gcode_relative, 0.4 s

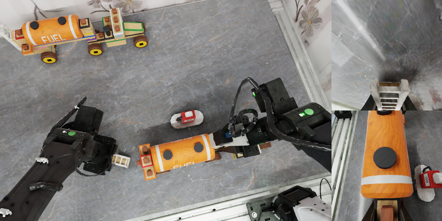R 210 -149 128, -1 70 -71, 100 -1 -2, 31. L 247 154 22, -13 -22 -97, 89 -46 -1, 31. Camera 162 7 759, 26 -6 -96, -22 -98 0

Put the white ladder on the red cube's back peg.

T1 G91 G1 X0.0 Y0.0 Z0.0 A0.0 B0.0 C0.0 S0.0
T2 G91 G1 X-2.4 Y-3.3 Z14.0 A-6.9 B-5.5 C-11.7 S0.0
